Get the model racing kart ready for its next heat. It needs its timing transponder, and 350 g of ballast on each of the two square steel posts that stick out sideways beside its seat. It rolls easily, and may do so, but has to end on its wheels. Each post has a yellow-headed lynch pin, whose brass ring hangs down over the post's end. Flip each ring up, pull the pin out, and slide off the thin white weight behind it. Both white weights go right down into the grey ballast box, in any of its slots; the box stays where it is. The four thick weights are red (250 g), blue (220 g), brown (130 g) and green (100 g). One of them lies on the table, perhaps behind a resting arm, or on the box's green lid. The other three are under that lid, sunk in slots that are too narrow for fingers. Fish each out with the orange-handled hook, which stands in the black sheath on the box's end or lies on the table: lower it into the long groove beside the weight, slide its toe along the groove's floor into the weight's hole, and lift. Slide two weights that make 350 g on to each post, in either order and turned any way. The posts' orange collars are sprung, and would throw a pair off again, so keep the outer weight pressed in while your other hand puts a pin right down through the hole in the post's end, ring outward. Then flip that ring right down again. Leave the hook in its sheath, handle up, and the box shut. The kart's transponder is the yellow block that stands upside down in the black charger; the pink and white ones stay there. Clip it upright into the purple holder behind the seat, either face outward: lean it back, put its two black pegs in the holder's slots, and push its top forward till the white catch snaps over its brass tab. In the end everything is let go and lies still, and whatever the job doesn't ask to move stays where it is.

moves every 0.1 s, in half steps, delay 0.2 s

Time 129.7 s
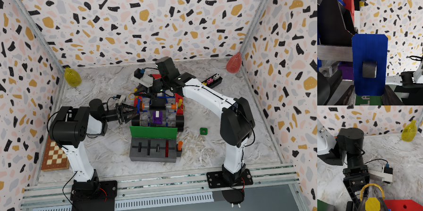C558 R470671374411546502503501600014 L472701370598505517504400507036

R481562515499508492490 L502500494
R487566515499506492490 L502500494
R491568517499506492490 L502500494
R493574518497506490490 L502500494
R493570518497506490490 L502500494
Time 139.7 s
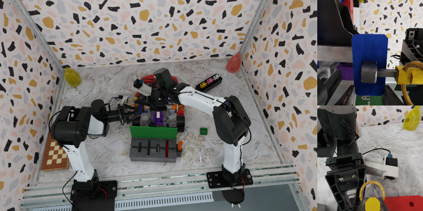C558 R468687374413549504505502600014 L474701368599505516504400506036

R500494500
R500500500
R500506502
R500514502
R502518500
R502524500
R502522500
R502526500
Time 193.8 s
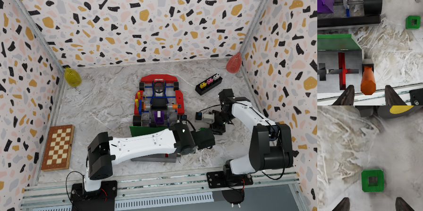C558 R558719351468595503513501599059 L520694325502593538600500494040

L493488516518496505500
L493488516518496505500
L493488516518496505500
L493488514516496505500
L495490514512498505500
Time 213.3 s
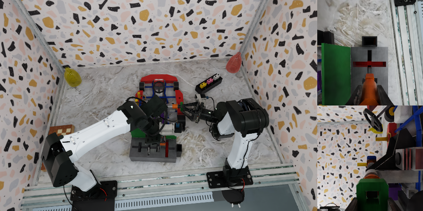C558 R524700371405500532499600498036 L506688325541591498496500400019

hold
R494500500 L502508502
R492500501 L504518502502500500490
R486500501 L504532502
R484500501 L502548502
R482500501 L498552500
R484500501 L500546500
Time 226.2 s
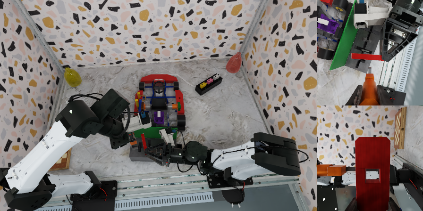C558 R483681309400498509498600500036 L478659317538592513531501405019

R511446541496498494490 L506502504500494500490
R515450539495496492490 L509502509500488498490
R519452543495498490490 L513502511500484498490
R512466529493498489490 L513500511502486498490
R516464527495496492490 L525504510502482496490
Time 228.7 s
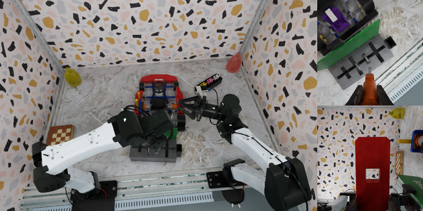C558 R518664354404499526499600503036 L498671322521592532581502442019

R522574526504500498490 L549508522506458496490
R513544517508500501490 L533502516506468498490
R513546515506500500490 L527506514506468500490
R513554517 L527508514506468502490
R516572521500502500490 L533512514506466504490
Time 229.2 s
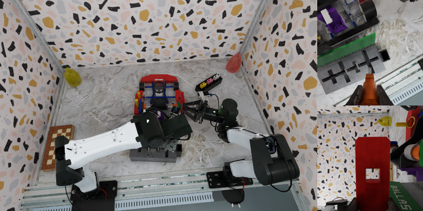C558 R523680360405501530501600499036 L507674324516592536591501458019

R513560517 L525514512506472504490
R509546511500502500490 L521514512506472506490
R507534511504500500490 L521512510506472506490
R507542511500500498490 L525510512506472506490
R507546509494502498490 L521514510506474506490
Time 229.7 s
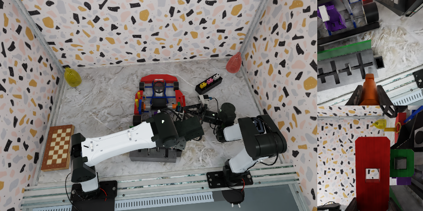C558 R525691363405501531501600501036 L513676326510592538597500475019

R506530504 L506512506505482508490
R504526502 L504508506505484508490
R506526502494500500490 L506506506505484508490
R506530504490500499490 L511508509508484507490
R506532504488500499490 L512514507505486508490
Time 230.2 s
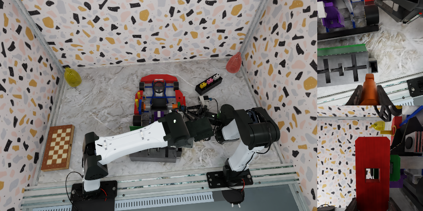C558 R526695364405501531502600503036 L517678327505592539599500486019

R504528502488500499490 L506512504505488510490
R502524502490500499490 L508510507505490508490
R502520502490500499490 L506508506507490509490
R502520502490500499490 L502508504507492509490
R502520502490500499490 L500508504507494511490
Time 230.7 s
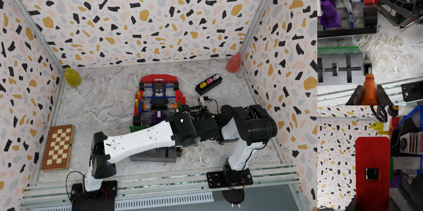C558 R526697365405501532502600502036 L520679328504592539600499493019

R502520502488500499490 L496506504505496510490
R502516502490500499490 L494506504505498510490
R502510500492500499490 L494506504505498510490
R500510500494500500490 L494506504505498510490
R500508500494500500490 L496506504505498508490
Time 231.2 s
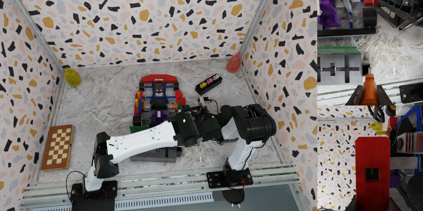C558 R526698365405501532502600501036 L521679328503592540600499495019

R500506500 L496504502504498506490
hold
hold
hold
hold
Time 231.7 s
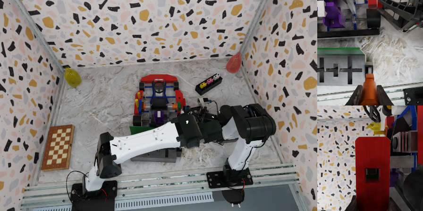C558 R527700365405503532502600498036 L521680328498591542600503497019

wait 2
R494498502 L502504498
R488496501504500502490 L500508498498502498490
R486496501 L500508498
R486496503 L498512496
R484494503 L496506494
R484494505 L498504496
R484494505 L498498496
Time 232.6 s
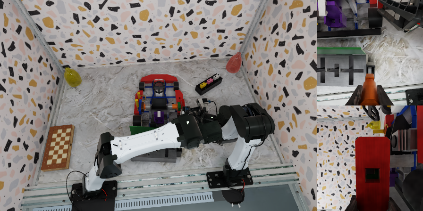C558 R526700364405503531502600497036 L520681328497591542600505497019

R488494505 L500490496500502494490
R492492505 L498490496500502494490
R494492504 L498490496500502494490
R494492504 L498490496
R494492504 L498488498498502494490
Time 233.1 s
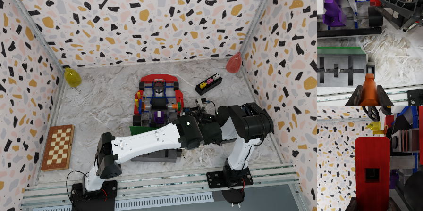C558 R524701365405503532502600497036 L520683328496591542600506497019

R494492504 L498484498500502494490
R494492502 L498488498
R494492502 L500496496
R494492500
R494492500506496500490 L500506498
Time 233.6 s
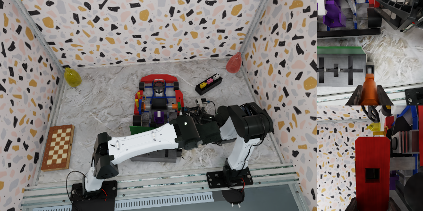C558 R524701365406503533502600497036 L520681328499591542600503496019

R496492498506496500490 L500506500
R496494494506494500490 L500506500
R497494492504494500490 L500506498
R497492492506494500490 L500506498
R497494492504494500490 L502506498
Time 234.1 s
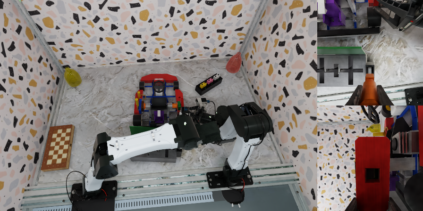C558 R524701366406503534502600497036 L520681328499591543600503496019

R497494492504494500490 L500506500
R496494494504494500490 L502504498
R498494494504494500490 L502508500
R502494496504492500490 L504510500
R506492498504492500490 L502516500
R508492503504492500490 L504518500
R508496503 L502520500
R512500507 L504514502
R512500507 L504512500
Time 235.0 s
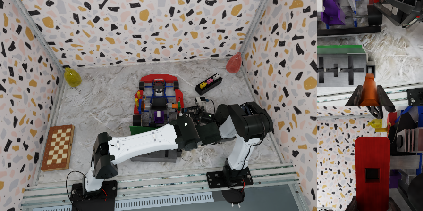C558 R523699365404502529501600498036 L519683327498591542600504496019

R511500509502506500490 L504506500
R511500511502508500490
R511500513502508500490
R511500513502508500490 L502494500
R509500511502508500490 L502494500
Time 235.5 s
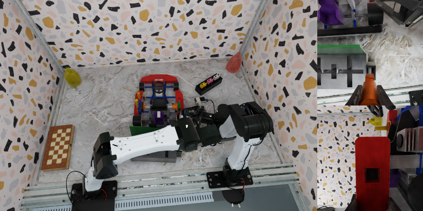C558 R523700364404502526501600498036 L520686327497591542600505496019

R507500511502508500490 L500494500
R507500509502506500490 L500494500
R505500508502506500490 L498494500
R504500506 L498492500
R502500504 L498492500
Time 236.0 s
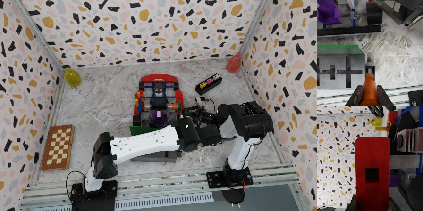C558 R524699365404501527501600499036 L520686328498591542600504496019

L500494500
hold
hold
hold
hold
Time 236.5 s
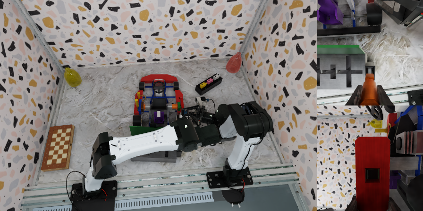C558 R524700366404501529501600499036 L520686328499591542600503496019

hold
R500498498 L502506500
R502498496500502498490 L506514500500500498490
R502498496 L506526500
R502498494500504498490 L506538500
R502498494 L506542500
R502498494 L508542501
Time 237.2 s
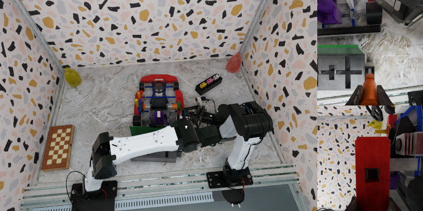C558 R524700366404501529501600500036 L520687328499591542600503496019

R500496494 L508536501
R500494494 L508534501
R500496494 L508530501500500496490
L506528500
R500508498494500500490 L506526500
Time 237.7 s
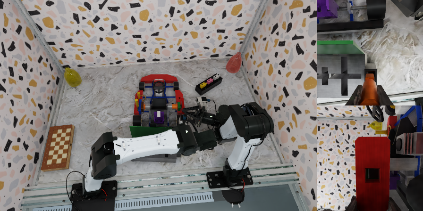C558 R525699365405502531502600501036 L519695327498591542600505496019

R500512498492500499490 L502526500
R500512500492500499490 L502516500
R500510500492500499490 L504508500
R500510500492500499490 L504502500500498498520
R500510500492500499490 L502502500500498500520
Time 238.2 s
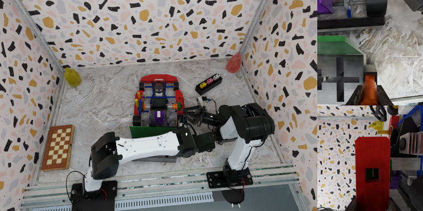C558 R525698365405501531502600502036 L520700327498591542600504496019

R500510500492500499490 L502502500500498500515
R500510500492500499490
R500510500492500499490
R500508500494500500490
R500506500 L498488500500502502500
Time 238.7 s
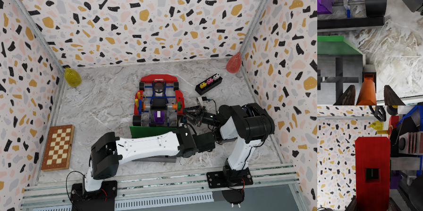C558 R525698365405501531502600502036 L520700327498591542600504496037

L496474498502502504500
L498448504504510500500
L497428510506516498500
L493428514508516499500
L480428531510524497500
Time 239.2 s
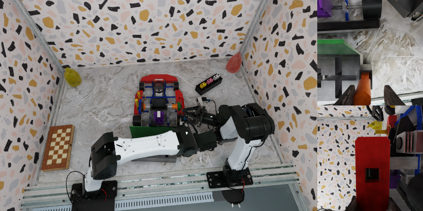C558 R525699365405502531502600500036 L521696327501591542600501495037

L464434550512530497500
L453442565512532497500
L453452573512534495500
L461462569510540495500
L467468564510542495500
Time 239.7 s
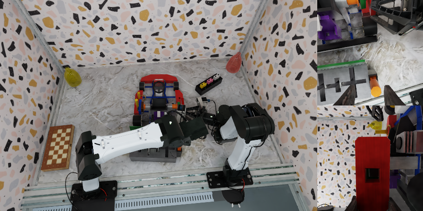C558 R525699365405502531502600500036 L517682333510588546599497483037

L469470564511544493500
L469470564513546489500
L467472564513546489500
L465474566513548487500
L469476566515548487500
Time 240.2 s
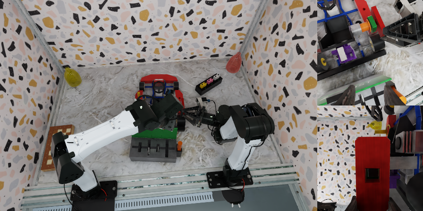C558 R525699365405502531502600499036 L505674347524585548593494463037

L467480564515548485500
L489486541513540489500
L489488541513540487500
L483490545515542487500
L464492560515544485500
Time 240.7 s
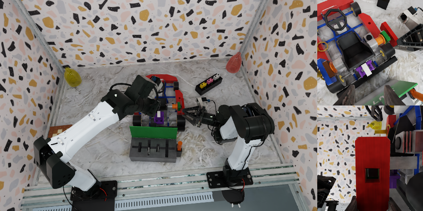C558 R525699365405502531502600499036 L495670359536581546585491448037

L475490546515534487500
L481492543515538485500
L483502543515542485500
L468508556515544483500
L457522569515544485500
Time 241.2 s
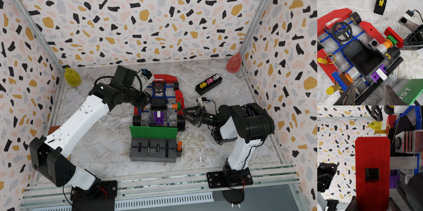C558 R525699365405502531502600499036 L487668368548576543575490435037

L463532565515548485500
L469528562517550483500
L474522560521550482500
L474522558524550480500
L474530552522548480500
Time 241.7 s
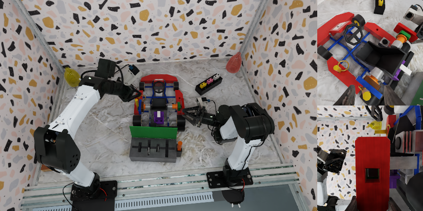C558 R525699365405502531502600499036 L474674381561571535560488421037

L475544546517548481500
L477554542515546481500
L479556539516544479500
L486566533514542479500
L490568527514540479500
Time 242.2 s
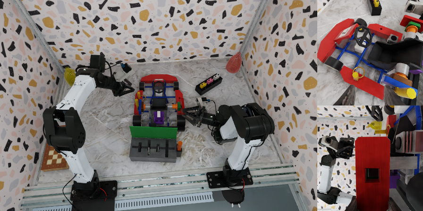C558 R525699365405502531502600499036 L467680391572564527542492409037

L494566522512536479500
L497550512509528481500
L499542508507522480500
L502534504505518482500
L504534506503516482500
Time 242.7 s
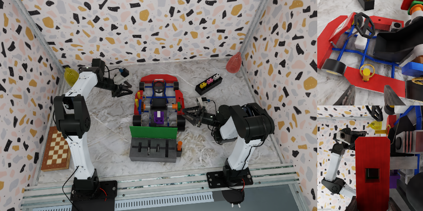C558 R525699365405502531502600499036 L464694398579559515522495403037

L502534506501514484500
L500532502499512484500
L500528502499508484500
L498526500497508484500
L500526502497506486500
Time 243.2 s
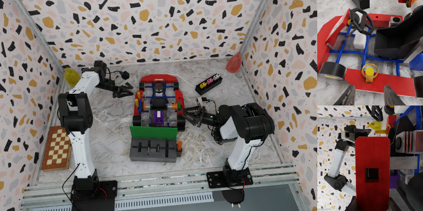C558 R525699365405502531502600499036 L465699399582556511513500401037

L500528504497506486500
L498526502495504486500
L498518500495504486500
L498514498495502486500
L498510498495502486500
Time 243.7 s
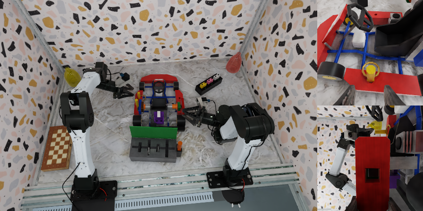C558 R525699365405502531502600499036 L465702400583555509510501400037

L498512498493502485500
L498512498493502485500
L498512498495500488500
L500506496497500492500
L504498496
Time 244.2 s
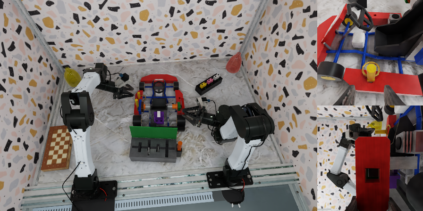C558 R525699365405502531502600499036 L465703400585553507509499400037

L504500496
L502504496
L502506498
L500504498
hold
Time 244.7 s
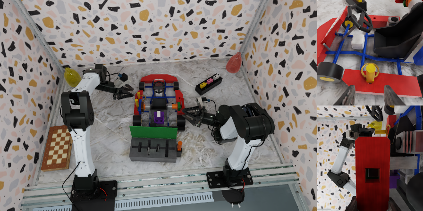C558 R525699365405502531502600499036 L465703400586550507509498400037

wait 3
R498500502 L514506505
R496500502 L525512508
R496500502 L523512508
R496500502 L528514504
R496498502 L528516502
